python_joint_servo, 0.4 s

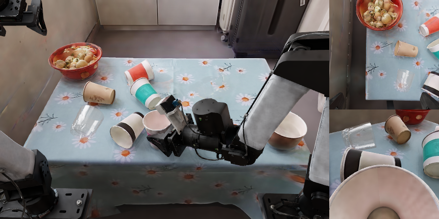R joints 62 104 22 61 0 0, 195 47 53, 45 82 -36, 87 -49 -1, 69. L joints 13 77 98 -84 5 10, 273 356 307, 47 1 -88, 2 -100 0, 95. Camera -223 9 548, 71 3 -70, 3 -100 -1
right.servo_j([1.076, 1.820, 0.390, 1.062, 0.006, 0.005])
right.gripper.move(0.069)
left.servo_j([0.224, 1.338, 1.717, -1.470, 0.093, 0.178])
left.gripper.move(0.095)

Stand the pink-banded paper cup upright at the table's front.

right.servo_j([1.079, 1.861, 0.388, 1.116, 0.028, 0.003])
right.gripper.move(0.068)
